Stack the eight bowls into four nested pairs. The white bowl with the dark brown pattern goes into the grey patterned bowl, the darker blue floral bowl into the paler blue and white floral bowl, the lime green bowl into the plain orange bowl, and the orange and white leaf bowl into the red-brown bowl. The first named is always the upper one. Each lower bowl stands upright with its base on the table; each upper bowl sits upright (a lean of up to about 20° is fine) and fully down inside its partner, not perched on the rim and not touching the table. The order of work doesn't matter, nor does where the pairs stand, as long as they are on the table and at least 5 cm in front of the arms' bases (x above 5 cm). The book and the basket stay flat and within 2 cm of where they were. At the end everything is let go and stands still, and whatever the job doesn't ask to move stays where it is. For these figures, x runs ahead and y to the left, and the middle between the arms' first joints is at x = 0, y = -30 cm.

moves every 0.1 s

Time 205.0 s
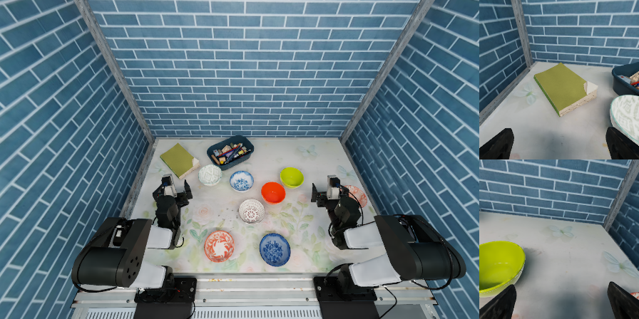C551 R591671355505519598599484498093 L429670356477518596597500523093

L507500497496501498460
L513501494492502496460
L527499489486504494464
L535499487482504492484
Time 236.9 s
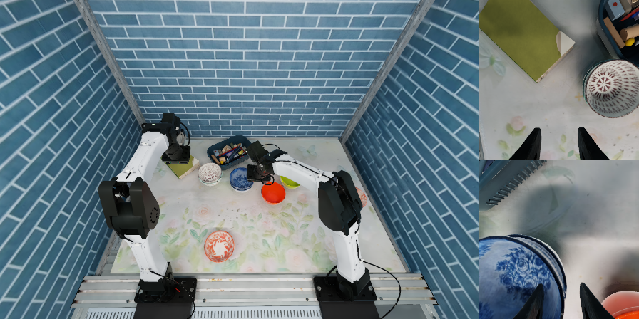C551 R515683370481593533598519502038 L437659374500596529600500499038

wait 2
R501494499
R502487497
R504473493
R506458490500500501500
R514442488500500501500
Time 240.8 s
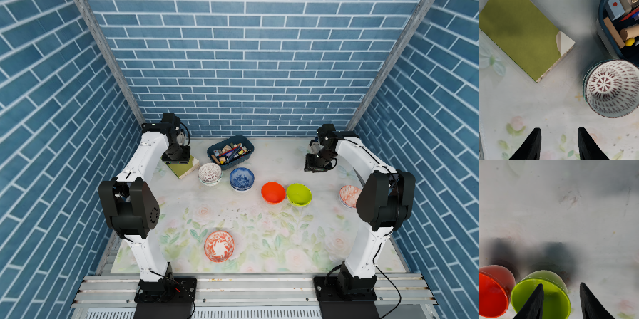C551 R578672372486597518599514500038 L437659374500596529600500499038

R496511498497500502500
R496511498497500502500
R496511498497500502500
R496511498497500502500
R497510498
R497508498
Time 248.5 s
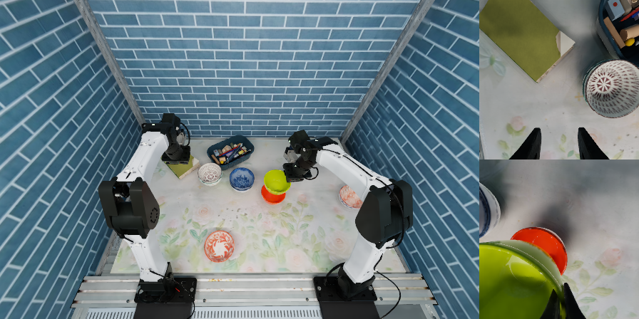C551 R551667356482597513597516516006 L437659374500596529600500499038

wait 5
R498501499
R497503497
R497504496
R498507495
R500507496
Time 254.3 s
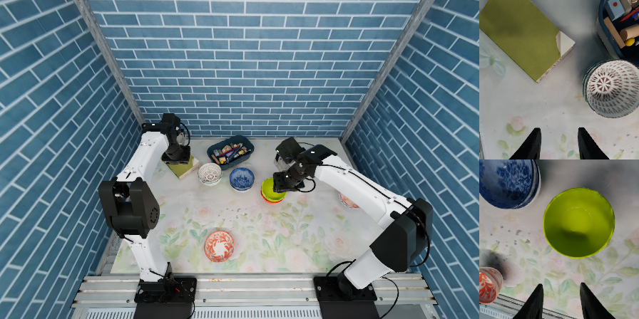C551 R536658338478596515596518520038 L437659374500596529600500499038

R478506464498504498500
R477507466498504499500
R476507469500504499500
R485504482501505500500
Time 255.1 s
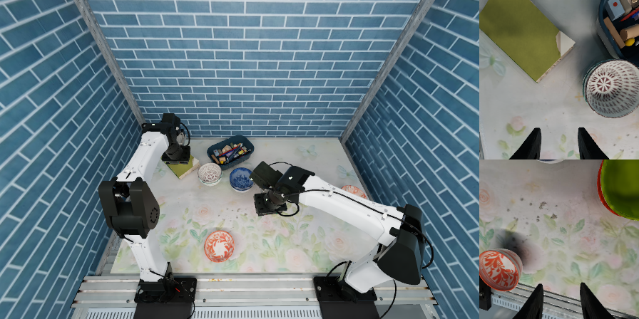C551 R518662319479597512596519520038 L437659374500596529600500499038

R484508482501504499500
R482510482501504499500
R476513477501504498500
R482514482500503498500
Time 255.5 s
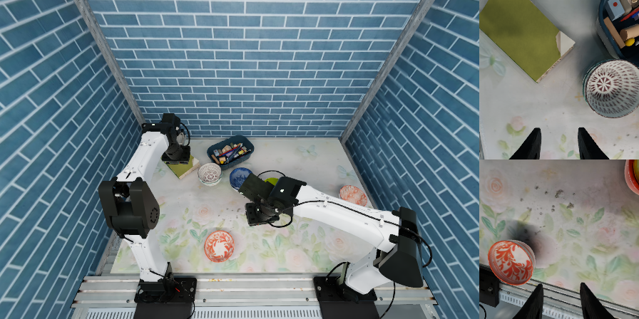C551 R510663311477597513596520520038 L437659374500596529600500499038

R482516484500504497500
R481516485500504498500
R478516483501504498500
R479513484
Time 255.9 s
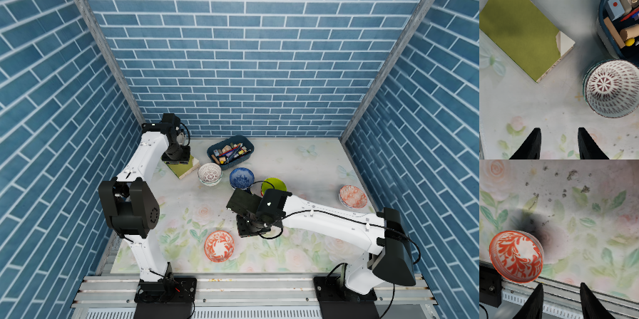C551 R504667304479597511596518519038 L437659374500596529600500499038

R483511491501503499500
R485510497502504500500
R486511498502503500500
R488511497
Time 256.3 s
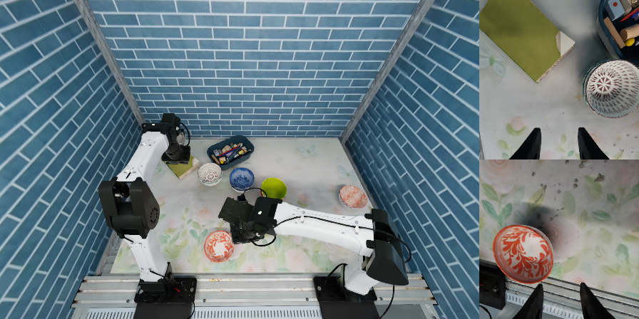C551 R499670300479597511597519518038 L437659374500596529600500499038

R490510498
R493507500
R495508502
R496509503
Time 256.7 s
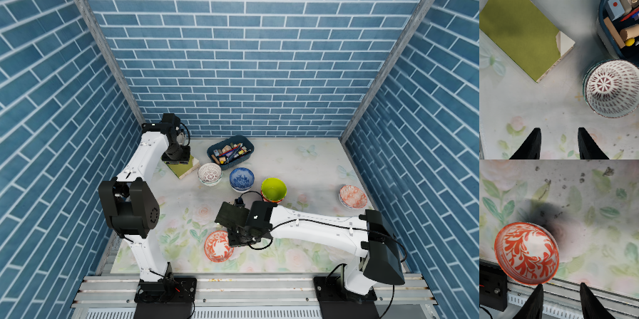C551 R497672299478597512597519517038 L437659374500596529600500499038

R496511503
R497513503
R498512502
R501511503
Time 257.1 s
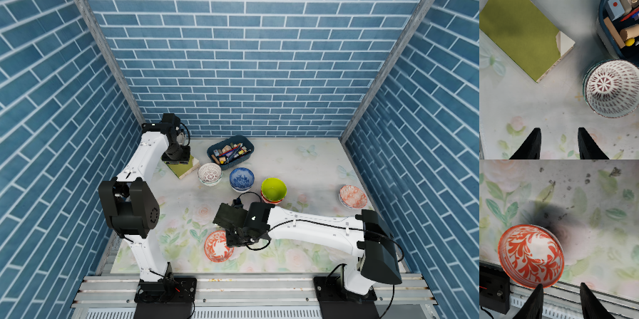C551 R495673299477597512596521517038 L437659374500596529600500499038

R503510502
R504509502501501497500
R504509502501501497500
R504510502501500497500
R505510502501500496500
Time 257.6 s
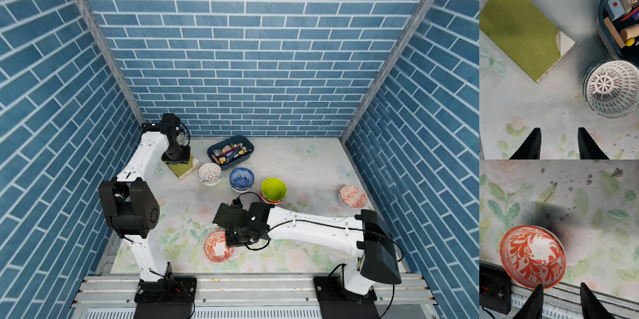C551 R495673299476596512596521517038 L437659374500596529600500499038

R505510502501500496500
R505510502501500496500
R505510502501500496500
R505510502501500496500
R505510502501501496500
R505510502501500496500
R505509501500500497500
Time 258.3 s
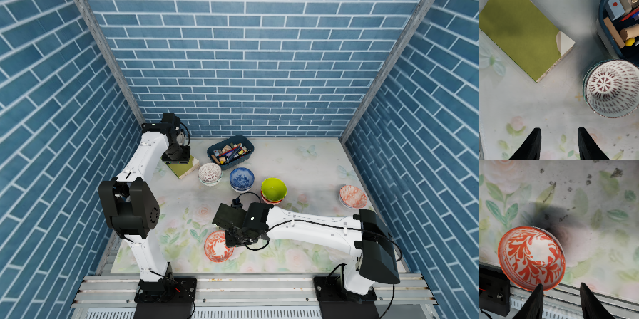C551 R495673299477597513596521517038 L437659374500596529600500499038

R505507501
R505506501
R504506501
R504505501
R504505501
R504506501
R504505501
R504505501
R504505501
R504505501
R504506501
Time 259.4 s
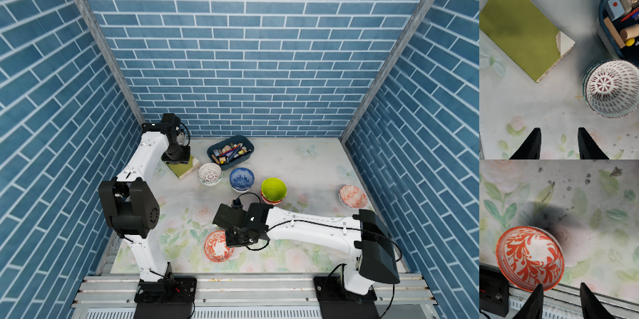C551 R495674299478597513597520517038 L437659374500596529600500499038

R504505501
R503504501
R502503502
R502503502
R499514501
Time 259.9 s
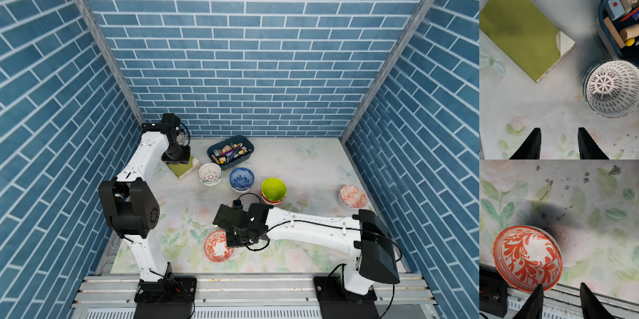C551 R495675299478597512597520517038 L437659374500596529600500499038

R496526500
R494536500
R492539501
R491531502
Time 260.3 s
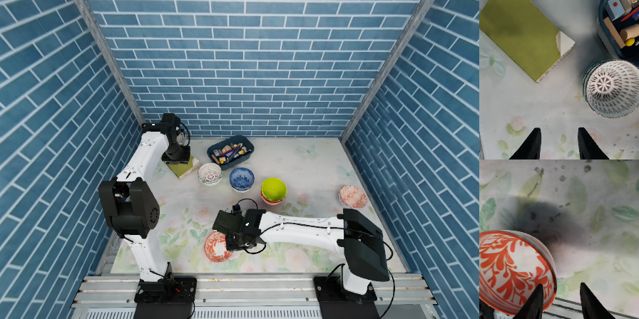C551 R495686299481598511597517517038 L437659374500596529600500499038

R490523503
R491512503502500502462
R494505503502500502462
R497502502502501501484
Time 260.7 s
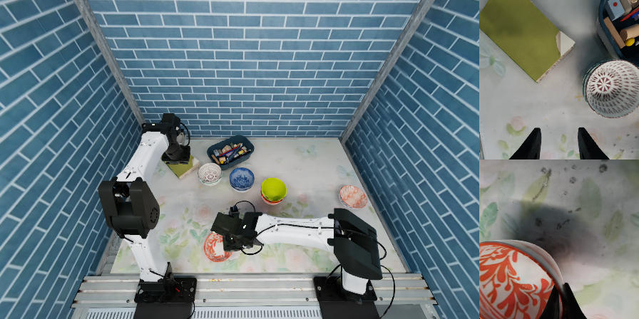C551 R492689299478597513597520517007 L437659374500596529600500499038

R502504500501500498495
R503504500501500498495
R504504500501500498495
R504494500
R503483500
R504468500501505498495
R503453501501509499495
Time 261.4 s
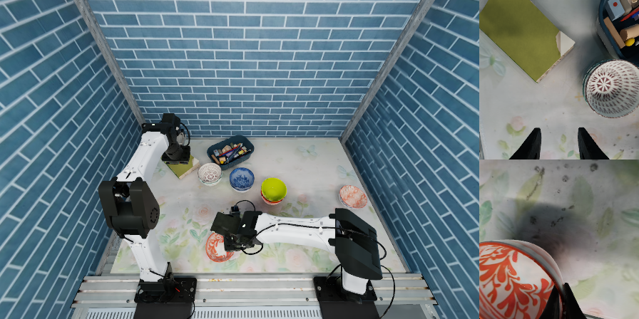C551 R494687299482598512598516515007 L437659374500596529600500499038

R512440505501516501495
R523431509502522503495
R537438512502523503495
R544448514502523503495
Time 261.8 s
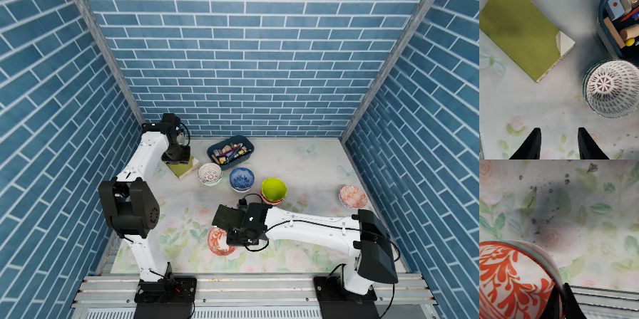C551 R499672300484597515599517499007 L437659374500596529600500499038

R546460517502522502495
R548474517502521501495
R549482515501520500495
R549484514502519501495
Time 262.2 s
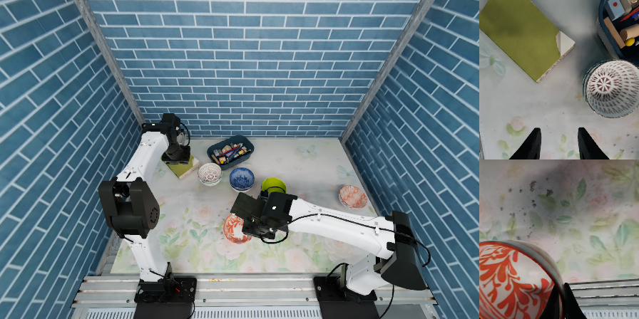C551 R513666305488598518596516479007 L437659374500596529600500499038

R533485511502514501495
R532486511503513502495
R534488513503514502495
R542489514503517503495
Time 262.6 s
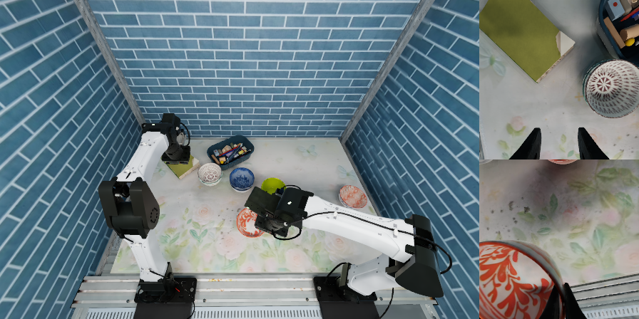C551 R524665307491598519593515466007 L437659374500596529600500499038

R532487513503513503495
R532488512504513503495
R534490512503514502495
R542492513503516502495
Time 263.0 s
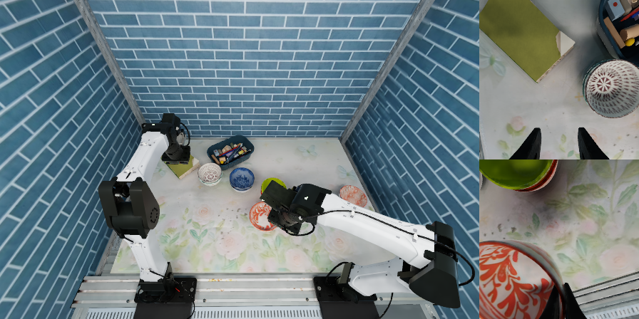C551 R535664311494598521587515453007 L437659374500596529600500499038

R531490512503513502495
R531490511503512502495
R534492511503513501495
R542493513503515502495
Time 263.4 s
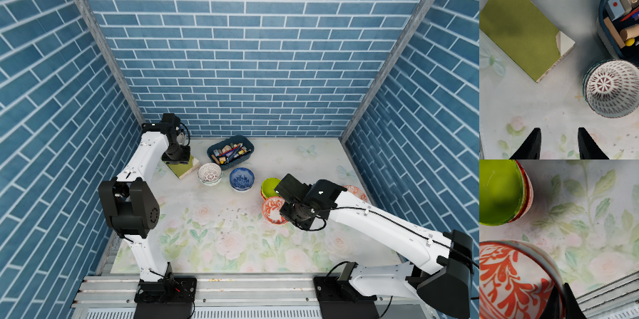C551 R546664314497598522579515441007 L437659374500596529600500499038

R531492510503511502495
R530491509503510502495
R532492509503510501495
R541494511502513501495
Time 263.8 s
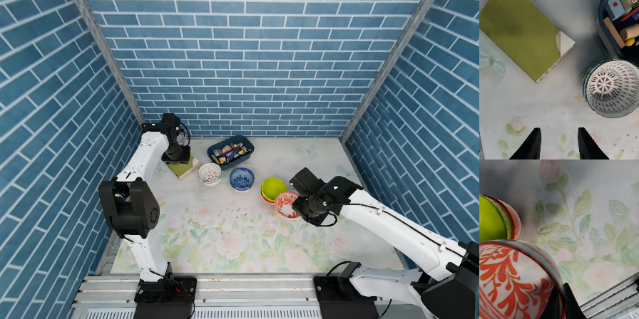C551 R558663318501597523569516429007 L437659374500596529600500499038

R530493509503510501495
R529493508503508501495
R531493508502509501495
R541493511502512502495
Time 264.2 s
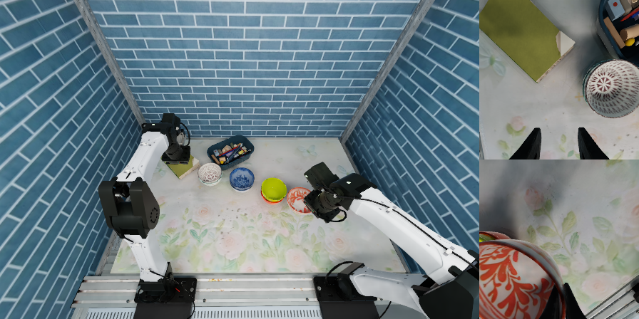C551 R569663321505597523558516420007 L437659374500596529600500499038

R529493508503509502495
R526493507503507502495
R528493507503508502495
R538493510503512502495
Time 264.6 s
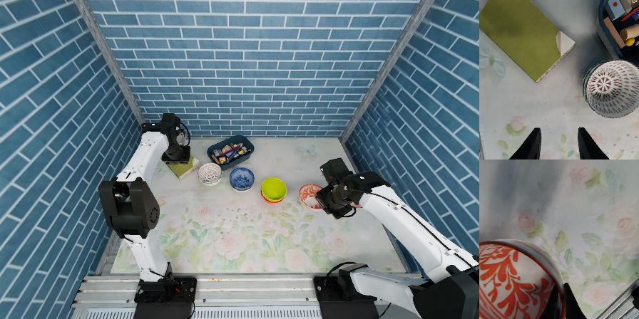C551 R580663324508597521547515413007 L437659374500596529600500499038

R528493509503508501495
R526493510503507501495
R528493513503508501495
R537492517504512502495
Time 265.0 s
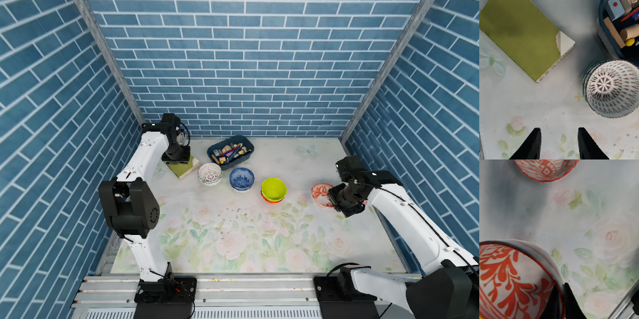C551 R591664325511598518535513407007 L437659374500596529600500499038

R527490517505508501495
R526488519506507501495
R529487520506508501495
R538488522506512501495
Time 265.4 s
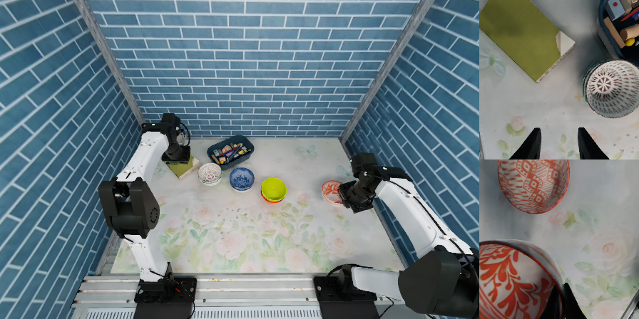C551 R601664327513598516523513403007 L437659374500596529600500499038

R529488519506509500495
R528490519506508500495
R530490519506509500495
R536491520506511500495
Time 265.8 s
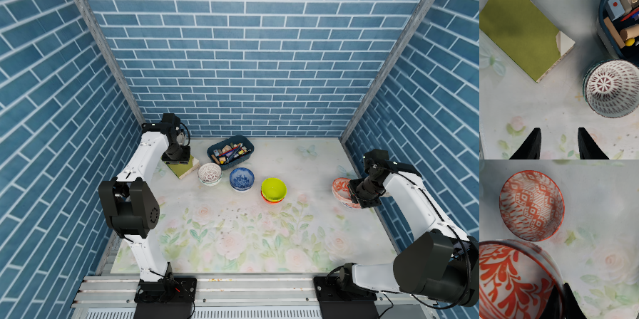C551 R611664331514598514510513401007 L437659374500596529600500499038

R531491518506509499495
R524494517506509499495
R520496515506509499495
R519497515506510499495
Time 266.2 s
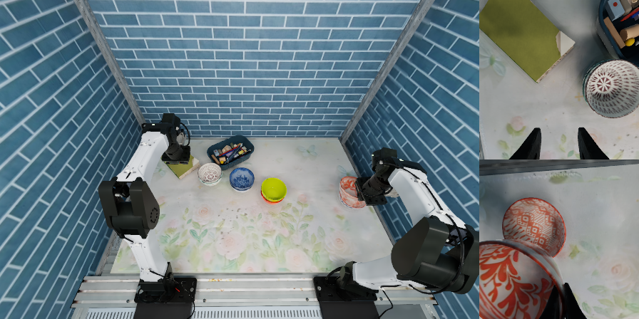C551 R618666333515598513501513401007 L437659374500596529600500499038

R519496513506511498495
R517494513506509498495
R514491512506507497495
R513493511506508497495
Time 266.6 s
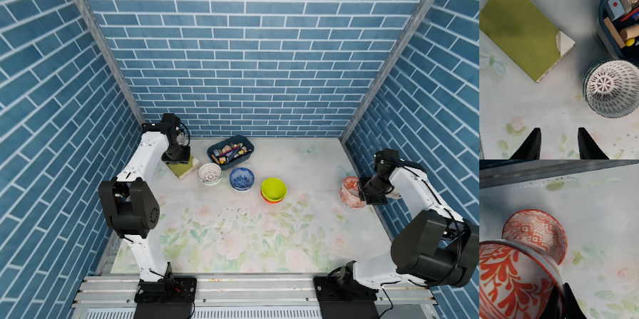C551 R621668334516598512494513401007 L437659374500596529600500499038

R511494510506508497495
R511497509505509497495
R511499508504510497495
R510499506504508497495
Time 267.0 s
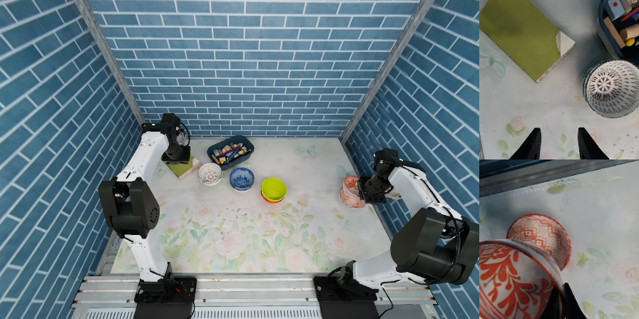C551 R622669336517598513487515402007 L437659374500596529600500499038

R509497505503506497495
R507496504503504497495
R507496503503503498495
R506496503502503498495
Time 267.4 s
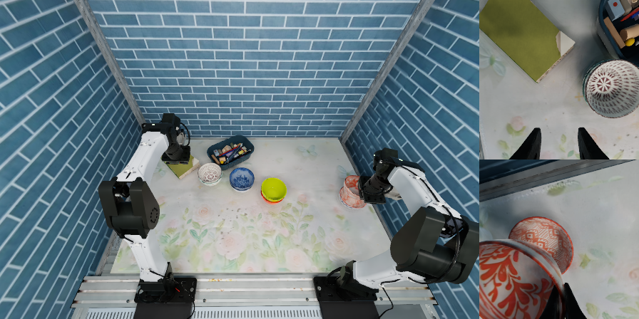C551 R623669336518598513485516402007 L437659374500596529600500499038

R506496502502502498495
R506496502502502498495
R506495502502502498495
R506495502502502498495
R506495502502502498495
R506495502502502498495
R506495502502502498495
R505495502502502498495
R504496503502501498495
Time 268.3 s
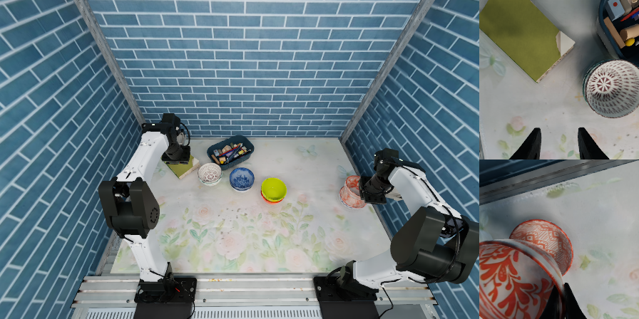C551 R623669336518597513484516403007 L437659374500596529600500499038

R503496503
R502496503
R502496503
R502496502
R502496502
R502496502
R502496502
R502496502
R501496502
R501496502
R501496502
R500497502
R502498500
R504499498503500499495
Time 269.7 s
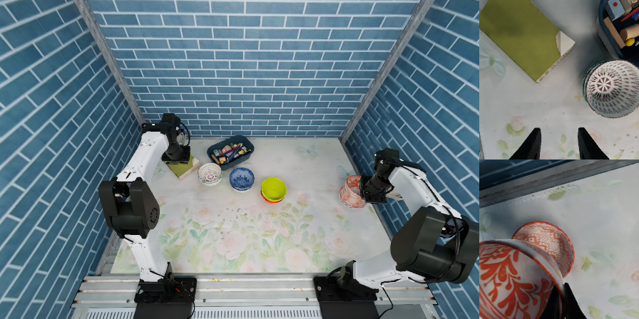C551 R624669336519597513483517403007 L437659374500596529600500499038

R504500497
R503503496
R500505496
R500505498502498500495
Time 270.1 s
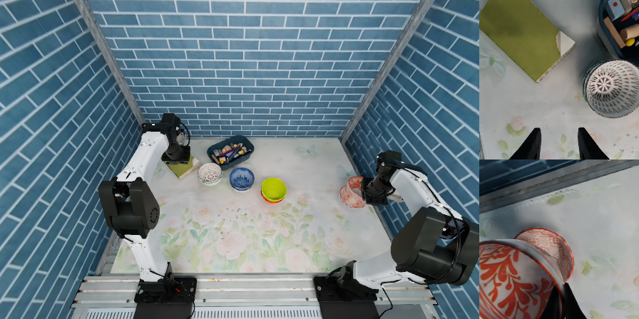C551 R626671335520597514481518403007 L437659374500596529600500499038

R499506498503498501495
R499505499504498501495
R497505500504498501495
R496505502504497501495
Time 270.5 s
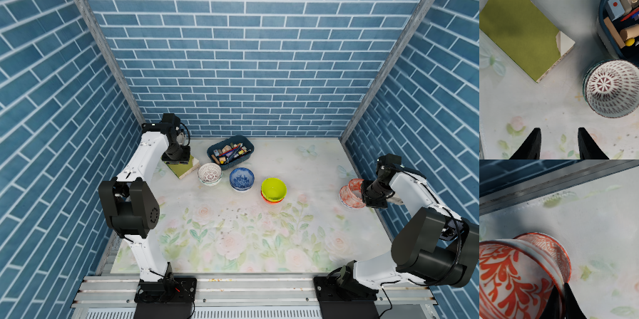C551 R627673334521597514481519404007 L437659374500596529600500499038

R495505503504497501495
R495505502504497501495
R495506502504497502495
R495506502503497502495
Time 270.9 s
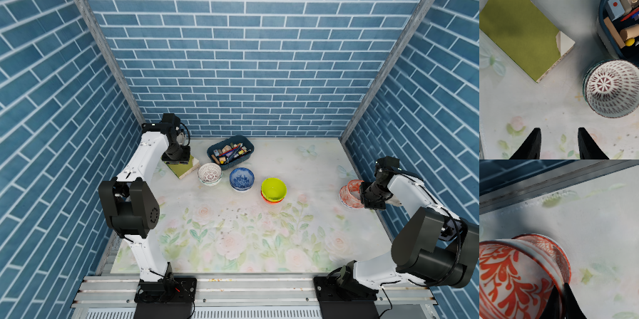C551 R627676334521597515481520404007 L437659374500596529600500499038

R495505503503497502495
R495506503503497502495
R495508502502497502495
R495509501502497502495
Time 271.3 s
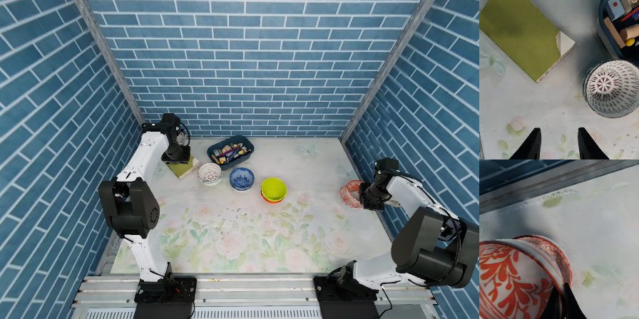C551 R627678335521596517481521404007 L437659374500596529600500499038

R495509501502498502495
R495510501502498502495
R495510502502498502495
R495510502501498502495
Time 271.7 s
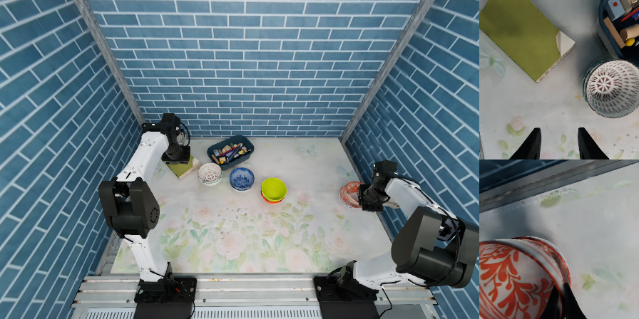C551 R627680334522596517482521404007 L437659374500596529600500499038

R495511502501498502495
R495511502501498503495
R495514501500498503495
R494515501500498503495
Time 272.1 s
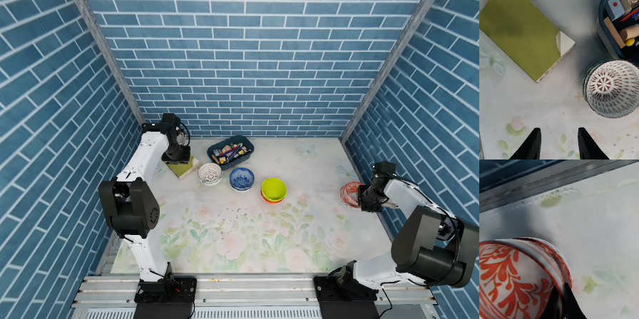C551 R627681335522596518482522404007 L437659374500596529600500499038

R494515501500498503495
R494516500500498503495
R495515500500498503495
R495515500500498503495
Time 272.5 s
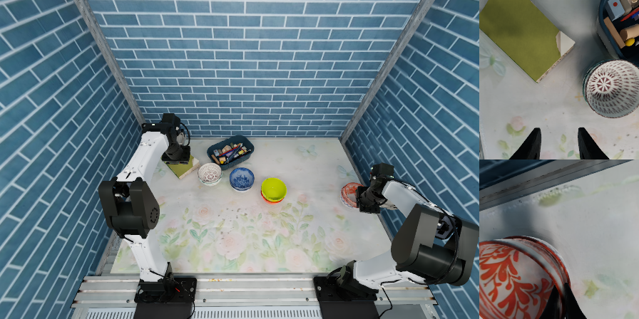C551 R627684335522596519482523404007 L437659374500596529600500499038

R495515499499498503495
R495517499499498503495
R500500500500500500495
R500500500
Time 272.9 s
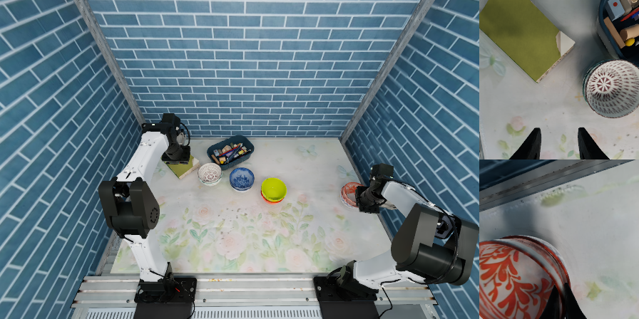C551 R627684336522595520482524405007 L437659374500596529600500499038

hold
hold
R500500499499500500533
R500500499499500500533
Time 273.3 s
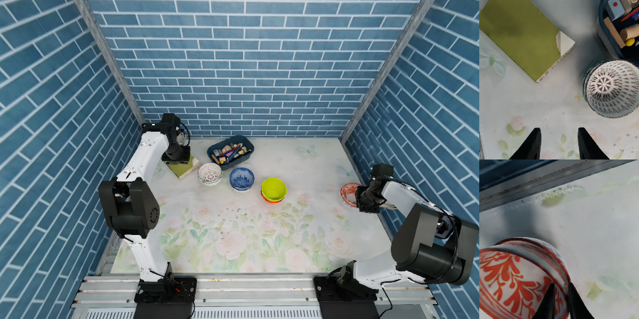C551 R627684336522595520482525405026 L437659374500596529600500499038

R499501499499500500523
R498502498
R498502498
R498502498
R496496497
R495489496
R492478491
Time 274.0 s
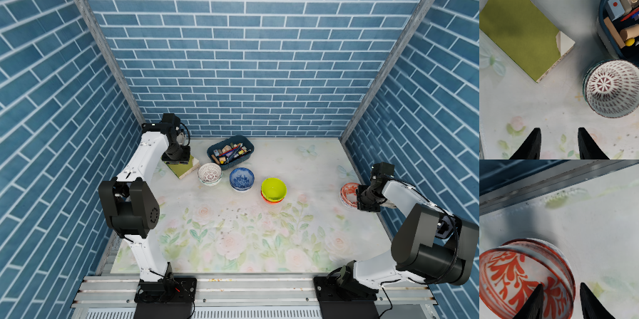C551 R628682337523595521482526405038 L437659374500596529600500499038

R488469486
R482465476
R478465468497500502500
R475473463496499503500
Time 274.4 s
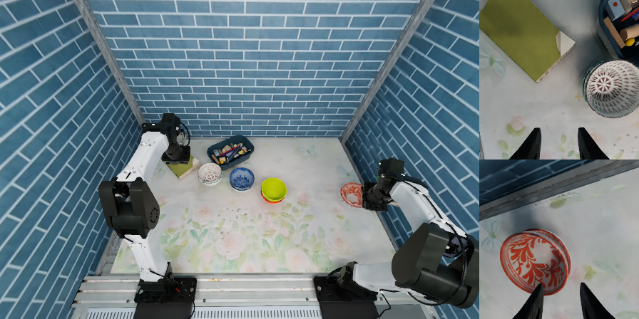C551 R625670332525594524481529406038 L437659374500596529600500499038

R474478463495499503500
R478486468494499503500
R480492473494499503500
R486498481495499503500
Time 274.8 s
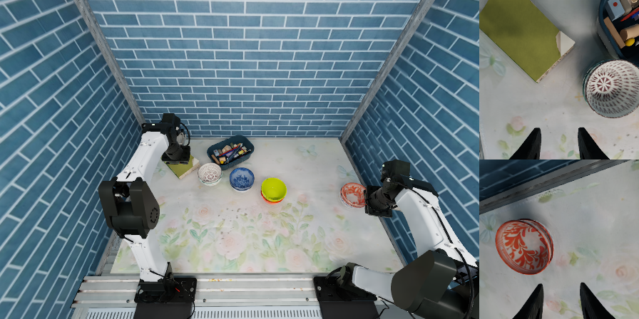C551 R620664324524594523481528406038 L437659374500596529600500499038

R490501487496499502500
R493502491496499502500
R493503493497499502500
R494503494497499502500
R494503495497499501500
R494502495497499501500
R494502495498499501500
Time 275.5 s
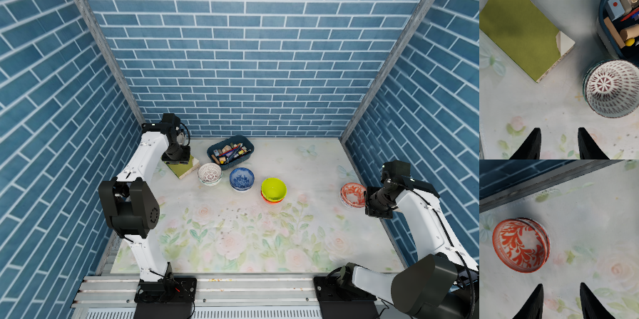C551 R620664323524595522481527406038 L437659374500596529600500499038

R494503495498499502500
R494503495498499502500
R494502495498499502500
R494503495498499502500
R494503495498499502500
R494503495498499502500
R494503495497499502500
R494503495497499502500
R494502496498499502500
R495502497
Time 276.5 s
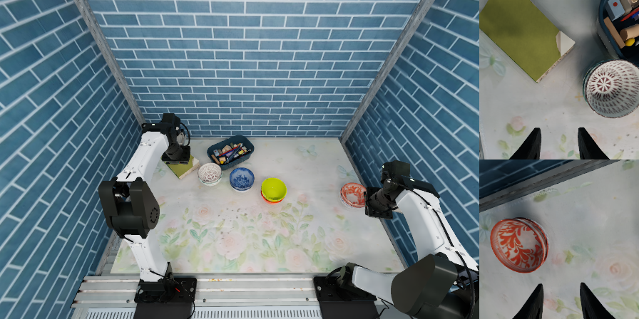C551 R620664323524595521481526405038 L437659374500596529600500499038

R495502497
R495502497
R495502497
R495502497
R495502497
R495502497
R496502498
R497502499
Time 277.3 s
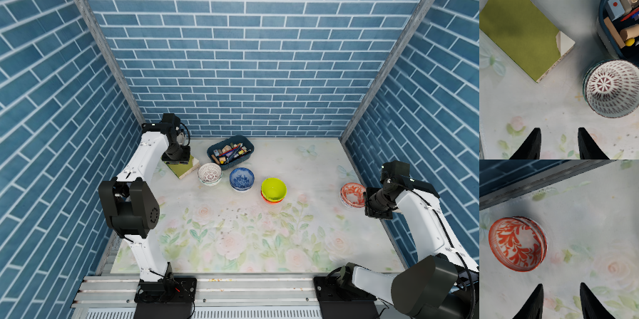C551 R619664322523595521481525405038 L437659374500596529600500499038

R497502499
R498502500
R498502500
R498502500
R498502500
R498502500
R498502500
R498502500
R499502500
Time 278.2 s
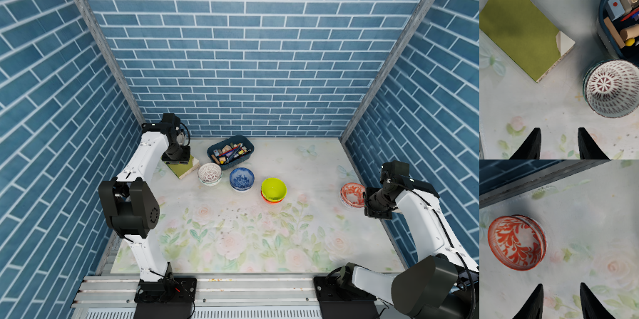C551 R619664322523595521481525405038 L437659374500596529600500499038

hold
hold
hold
hold
